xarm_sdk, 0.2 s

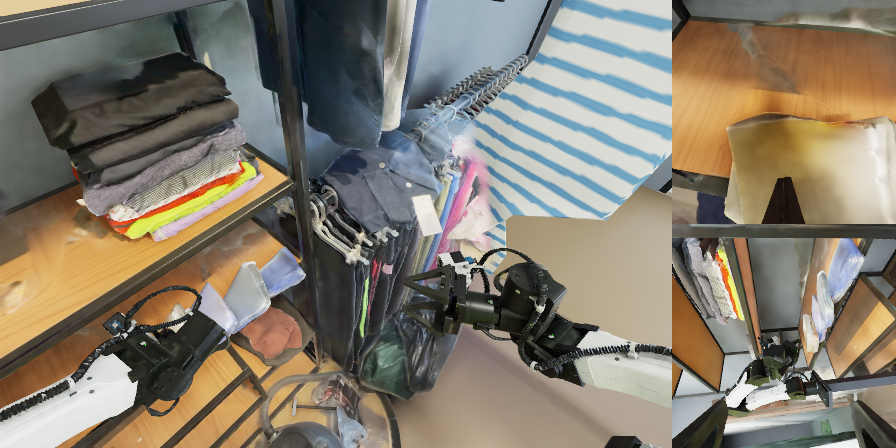R 268 -90 216, 31 94 -15, -7 -14 -99, 90. L 219 419 97, 45 64 -62, 81 -58 -2, 0. Camera -4 51 727, 66 -1 -75, -2 -100 0
right.set_servo_cartesian([267.7, -89.8, 216.4, -98.8, 1.0, -18.6])
right.set_gripper_position(810)
left.set_servo_cartesian([218.9, 419.1, 97.0, -178.6, -51.7, 53.4])
left.set_gripper_position(0)

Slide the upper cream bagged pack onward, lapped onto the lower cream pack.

right.set_servo_cartesian([267.6, -89.8, 216.3, -98.9, 1.1, -18.6])
right.set_gripper_position(822)
left.set_servo_cartesian([242.2, 417.7, 77.1, -179.0, -47.5, 51.9])
